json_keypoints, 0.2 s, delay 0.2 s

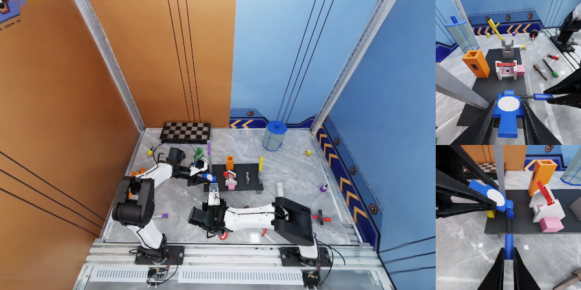R 224 78 87, 85 3 -52, 4 -100 0, 13. L 312 115 124, 6 -91 -42, -100 -4 -5, 40. Camera -131 52 897, 64 1 -77, 1 -100 -1
{"right": {"points": [122.3, 74.2, 149.5, 223.9, 94.5, 86.8, 225.1, 61.6, 86.8]}, "left": {"points": [305.7, 223.5, 174.3, 282.5, 113.5, 122.6, 342.1, 115.8, 125.6]}}

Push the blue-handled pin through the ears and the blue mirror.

{"right": {"points": [122.3, 74.2, 149.6, 224.1, 88.0, 86.8, 224.9, 68.0, 86.8]}, "left": {"points": [310.2, 222.6, 176.4, 310.7, 113.3, 125.7, 330.6, 114.2, 127.9]}}
